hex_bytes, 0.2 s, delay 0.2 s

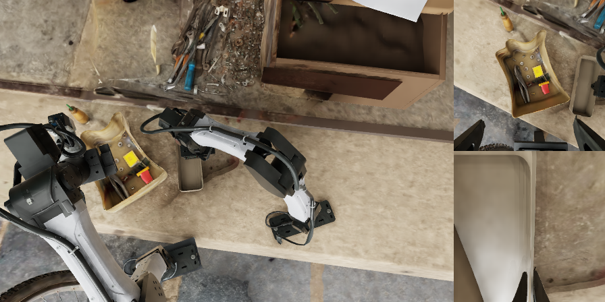R -88 935 267, 0 100 1, 99 0 12, 4. L -315 662 169, -16 88 44, 95 2 31, 92. Camera 972, 0 96 28, 100 0 0

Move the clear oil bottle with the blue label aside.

7C89666267F37E27C1FFF800800800800800800000
